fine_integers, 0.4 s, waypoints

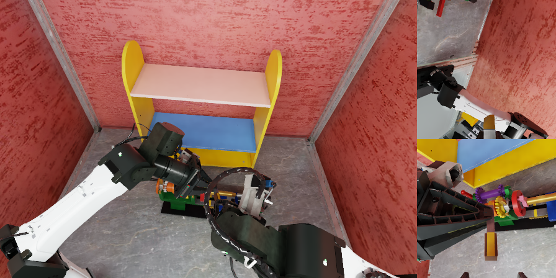R 162 -76 388, 74 35 -58, -3 -84 -54, 37. L 231 -47 358, -2 -84 -54, 37 -51 78, 9. Camera -60 -33 882, 66 0 -75, 4 -100 3
16232,-7570,38769,-23896,3476,-10396,3700,23060,-4672,35848,21130,3893,-2401,914

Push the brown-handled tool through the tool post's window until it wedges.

19055,-6218,36505,-23840,3526,-10312,3642,23155,-4757,35588,21166,3927,-2441,0
